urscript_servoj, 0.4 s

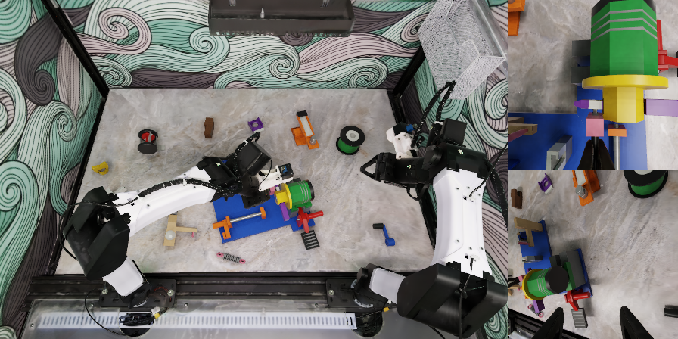R joints -19 73 69 -69 -31 -8, 270 -307 221, 42 41 -81, 0 -89 -45, 50. L joints -49 98 71 -33 7 24, 255 -36 130, 24 -46 -86, -96 -27 -12, 5. Camera -90 0 890, 48 -1 -88, 0 -100 1
servoj([-0.3364, 1.2825, 1.2129, -1.2067, -0.5493, -0.1449]) # right
rq_move(120) # right
servoj([-0.8615, 1.7126, 1.2464, -0.5761, 0.1183, 0.4134]) # left
rq_move(241) # left

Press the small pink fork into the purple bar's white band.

rq_move(121) # right
servoj([-0.8659, 1.7168, 1.2528, -0.5385, 0.1255, 0.4139]) # left
rq_move(255) # left
